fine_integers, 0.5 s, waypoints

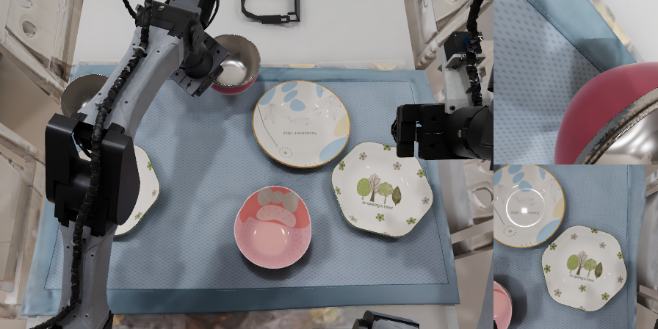R 274 -267 310, 48 2 -88, 3 -100 0, 93. L 486 42 101, 25 -24 -94, 67 -66 34, 7. Camera -1 0 850, 38 -3 -92, -1 -100 3
27371,-26674,31045,-30355,-494,-7708,9320,48587,4206,10122,25999,10844,1967,696

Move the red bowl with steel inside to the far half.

27360,-26669,31054,-30354,-493,-7707,9320,48873,3706,7055,26137,10566,2259,0
